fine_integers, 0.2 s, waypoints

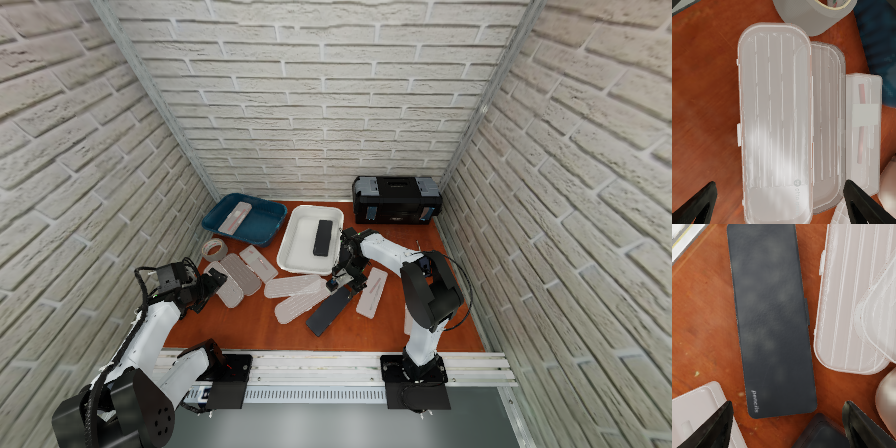R 239 -90 71, -29 34 -90, 75 66 1, 77. L 234 375 82, 53 2 -85, 67 -62 41, 93. Camera -47 -57 800, 63 0 -78, 0 -100 1
23896,-8969,7103,-11173,-24704,-2710,7736,23366,37500,8197,25348,12412,7396,9312

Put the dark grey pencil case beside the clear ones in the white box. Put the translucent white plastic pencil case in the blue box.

22462,-8976,6680,-9498,-24726,-2534,7707,23154,37532,8080,25438,12490,7311,9340
